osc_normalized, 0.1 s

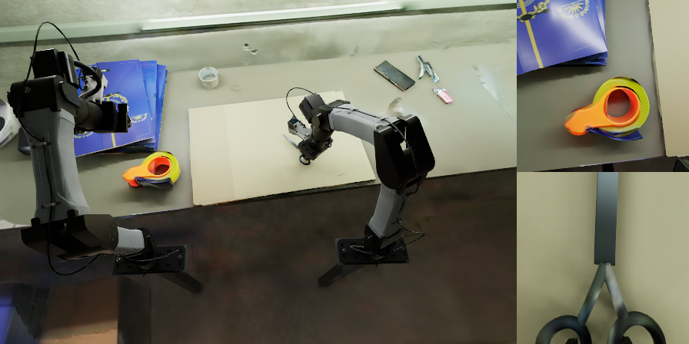R 320 -173 41, 7 10 -99, 65 -76 -3, 25. L 276 374 303, 44 0 -90, 0 -100 1, 92. Camera -189 24 902, 46 -2 -89, -4 -100 0

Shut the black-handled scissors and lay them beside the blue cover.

[-0.004, 0.097, -0.004, -0.013, -0.002, -0.032, 0.61, 0.000, 0.000, 0.000, 0.000, 0.000, 0.000, -1.00]
